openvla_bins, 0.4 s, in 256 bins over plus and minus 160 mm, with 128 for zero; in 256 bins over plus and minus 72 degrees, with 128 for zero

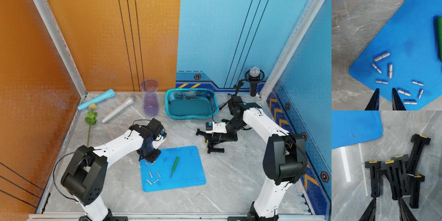R 270 135 944, -27 56 78, 7 -80 60, 32. L -71 220 902, 8 54 84, 78 49 -39, 19. Camera 900, 1 -64 -77

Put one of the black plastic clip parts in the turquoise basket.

128 128 128 128 128 128 85 128 128 128 128 128 128 50
